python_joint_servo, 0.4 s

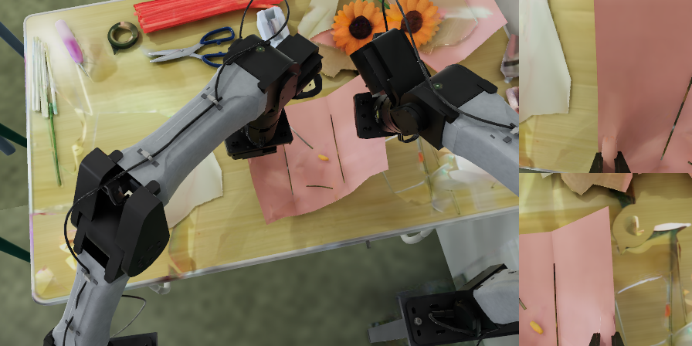R joints 26 84 66 -49 14 24, 318 -200 151, 45 -6 -89, -2 -100 5, 8. L joints -47 130 121 -85 -6 -55, 302 10 104, 2 12 -99, 13 -98 -12, 8. Camera -25 22 852, 36 -3 -93, -13 -99 -2
right.servo_j([0.458, 1.458, 1.149, -0.862, 0.250, 0.419])
right.gripper.move(0.008)
left.servo_j([-0.820, 2.278, 2.120, -1.485, -0.101, -0.954])
left.gripper.move(0.008)

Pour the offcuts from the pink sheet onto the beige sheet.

right.servo_j([0.462, 1.432, 1.149, -0.869, 0.272, 0.427])
right.gripper.move(0.002)
left.servo_j([-0.834, 2.240, 2.168, -1.511, -0.094, -0.934])
left.gripper.move(0.002)
